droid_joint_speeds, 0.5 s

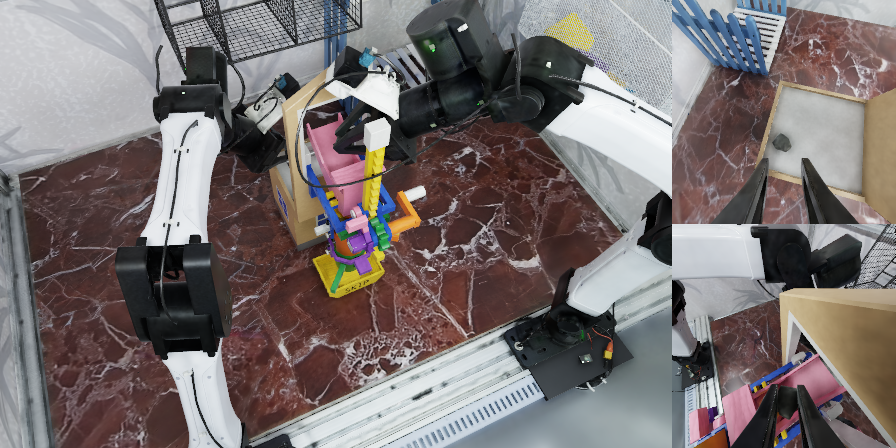R joints 41 86 101 -52 -16 -15, 280 -1 363, 41 71 -57, 88 -47 4, 21. L joints -20 119 118 -63 32 47, 427 51 208, 16 -62 -77, -97 -25 1, 34. Camera -105 181 857, 47 -21 -86, -40 -92 0

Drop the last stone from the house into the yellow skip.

[0.00, 0.02, 0.02, -0.02, 0.00, -0.01, 0.61, 0.00, 0.00, 0.00, 0.00, 0.00, 0.00, 0.62]
